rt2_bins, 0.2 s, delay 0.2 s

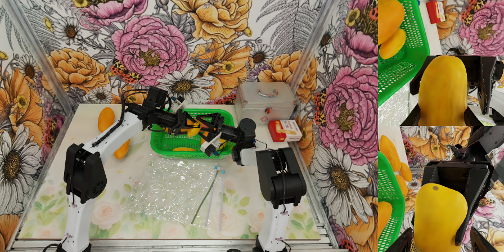R 431 -98 232, 32 94 10, -8 -7 99, 75. L 413 -80 230, -1 -91 -43, -21 -41 89, 43. Camera -136 -47 878, 65 -2 -76, -1 -100 1

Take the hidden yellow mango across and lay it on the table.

0 128 128 128 128 128 128 55 128 128 128 128 128 128 255
